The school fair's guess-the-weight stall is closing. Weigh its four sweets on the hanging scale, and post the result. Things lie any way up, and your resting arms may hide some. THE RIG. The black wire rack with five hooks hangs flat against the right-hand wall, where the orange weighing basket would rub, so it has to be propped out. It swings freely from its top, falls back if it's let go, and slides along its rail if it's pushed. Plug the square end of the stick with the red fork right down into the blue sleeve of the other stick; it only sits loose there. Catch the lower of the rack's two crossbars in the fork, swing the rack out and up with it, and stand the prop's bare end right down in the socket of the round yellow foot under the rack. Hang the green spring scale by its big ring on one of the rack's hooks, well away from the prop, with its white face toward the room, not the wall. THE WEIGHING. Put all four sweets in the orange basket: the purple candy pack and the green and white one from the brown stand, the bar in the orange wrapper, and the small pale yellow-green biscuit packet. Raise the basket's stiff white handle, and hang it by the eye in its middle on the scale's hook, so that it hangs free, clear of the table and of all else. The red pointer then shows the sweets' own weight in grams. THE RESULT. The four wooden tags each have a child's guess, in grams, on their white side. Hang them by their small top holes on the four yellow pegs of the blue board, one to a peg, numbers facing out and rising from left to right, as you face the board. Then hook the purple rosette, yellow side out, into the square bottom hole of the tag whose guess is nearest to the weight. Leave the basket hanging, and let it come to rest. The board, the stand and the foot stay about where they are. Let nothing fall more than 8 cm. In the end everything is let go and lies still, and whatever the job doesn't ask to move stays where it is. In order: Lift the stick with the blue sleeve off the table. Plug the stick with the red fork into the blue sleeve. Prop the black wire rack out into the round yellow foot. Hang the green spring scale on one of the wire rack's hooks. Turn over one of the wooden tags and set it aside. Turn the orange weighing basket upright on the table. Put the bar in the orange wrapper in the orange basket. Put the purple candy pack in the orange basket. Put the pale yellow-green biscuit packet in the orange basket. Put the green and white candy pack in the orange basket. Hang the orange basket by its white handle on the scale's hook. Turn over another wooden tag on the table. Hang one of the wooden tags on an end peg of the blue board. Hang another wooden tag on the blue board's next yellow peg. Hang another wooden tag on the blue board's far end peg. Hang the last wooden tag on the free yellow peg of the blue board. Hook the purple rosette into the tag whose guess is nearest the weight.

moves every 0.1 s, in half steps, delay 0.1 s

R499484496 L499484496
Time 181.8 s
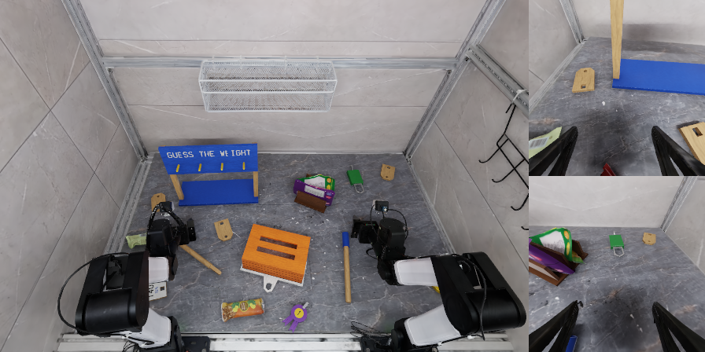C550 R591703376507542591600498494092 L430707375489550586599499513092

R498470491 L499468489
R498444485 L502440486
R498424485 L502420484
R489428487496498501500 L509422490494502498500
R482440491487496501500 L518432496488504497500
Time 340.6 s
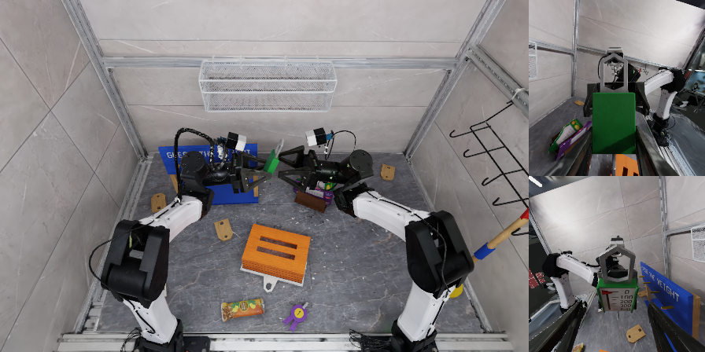C550 R510632372402482500496525597080 L508637371599488504501478402048

R485482510
R483482508
R483482508
R483482508
R490484508
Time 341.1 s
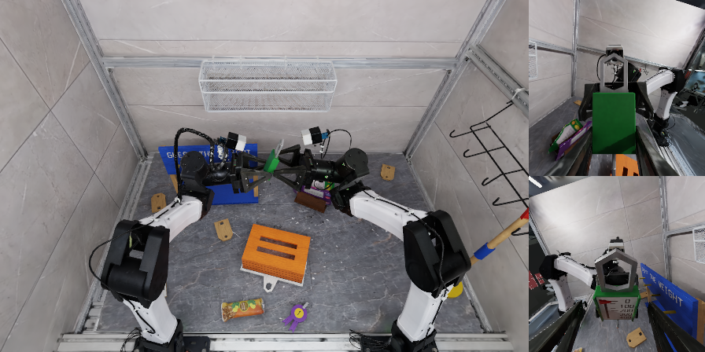C550 R507631372402481501496525597080 L508637371599488504501478402048

R494486509
R498488508
R498486506
R498486506
R498486506
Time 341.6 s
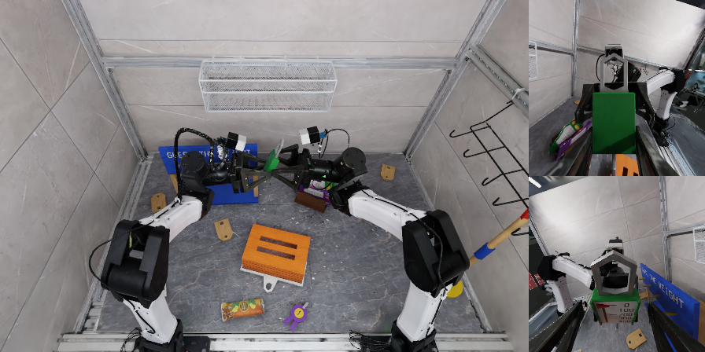C550 R506631372402481501496525597080 L508637371599488504501478402048

R499488504
R499492502
hold
hold
hold
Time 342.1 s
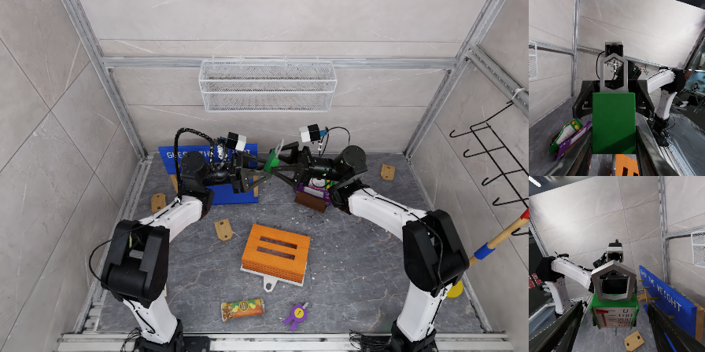C550 R506630373402481502497523597080 L508637371599488504501478402048

hold
R500498500500500500460
R500498500500500500460
R500498500500500500460
R500500500500500500460
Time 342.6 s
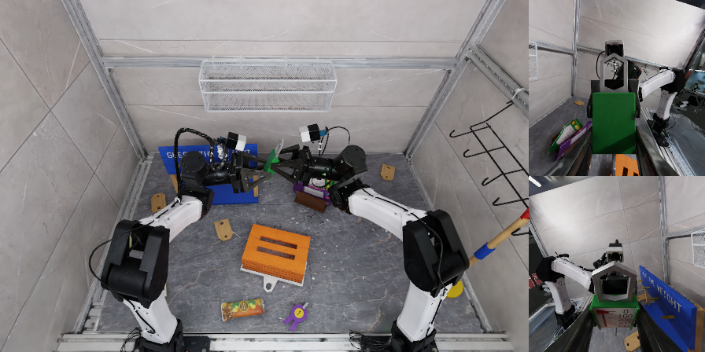C550 R506630373402481502497523597048 L508637371599488504501478402048

R500500500500500500460
R500500500500500500460
L500500500500500500514
L500500500500500500514
L500500500500500500513
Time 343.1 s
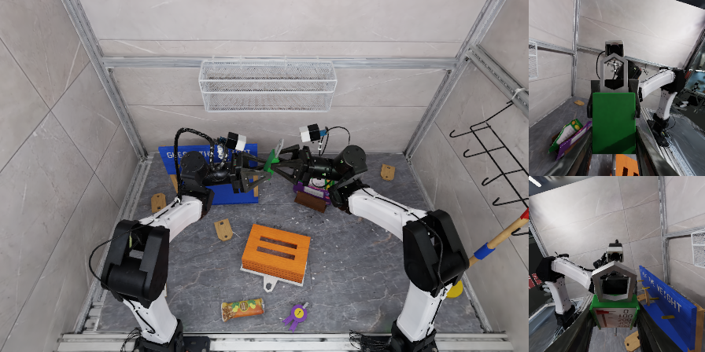C550 R506630373402481502497524597048 L508636371599488504501478402059

hold
L484502498
L466506497
L448510494
L436516493
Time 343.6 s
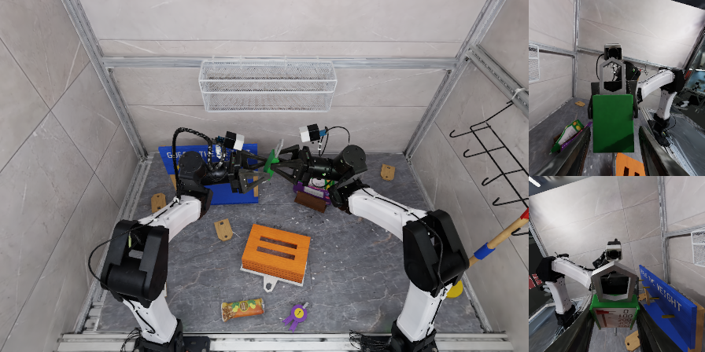C550 R506630373402481502497524597048 L504635372599487505502481402060

R504494518496508501490 L456520488496504501500
R505492535487514501490 L479520486493506502500
R509492560477524502490 L497522487491506502500
R513494578467532501490 L501522490491504502500
R519500592460536502490 L500524494489504503500
